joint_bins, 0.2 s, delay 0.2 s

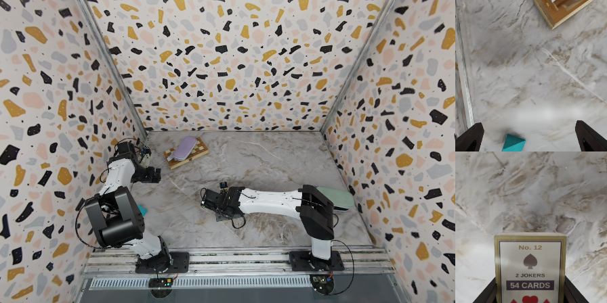R joints 70 111 83 -53 16 58, 178 49 77, 31 3 -95, 19 -98 3, 57. L joints 22 90 67 -49 8 23, 324 410 120, 34 -2 -94, -4 -100 1, 94. Camera -145 62 870, 64 -2 -77, -1 -100 1

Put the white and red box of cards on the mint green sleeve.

121 115 116 125 128 135 42 128 128 128 128 128 128 255
